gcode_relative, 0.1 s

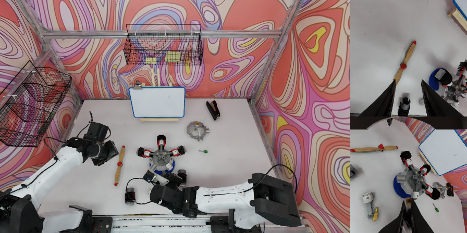R 178 -9 123, 79 34 -51, 61 -59 54, 9. L 271 233 125, 36 -10 -93, 45 -85 27, 48. Camera -124 -58 881, 64 0 -77, -1 -100 0

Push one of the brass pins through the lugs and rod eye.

T1 G91 G1 X7.0 Y-0.3 Z0.9 A2.7 B-0.1 C-2.8 S5.3
